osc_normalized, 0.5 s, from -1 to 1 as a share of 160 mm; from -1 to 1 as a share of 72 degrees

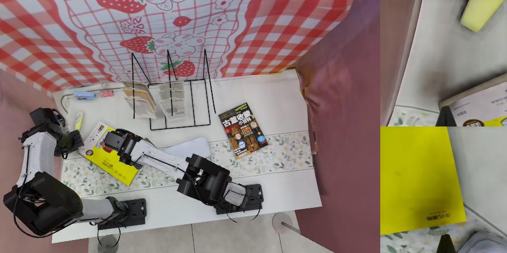R 198 108 44, 0 2 -100, 62 -78 -2, 0. L 266 383 49, -3 13 -99, 31 -94 -14, 0. Camera 101 -53 910, 22 -3 -98, -12 -99 0

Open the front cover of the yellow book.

[-0.003, -0.003, 0.002, 0.000, 0.000, 0.000, 1.00, 0.005, 0.005, 0.006, 0.001, -0.002, 0.000, 1.00]
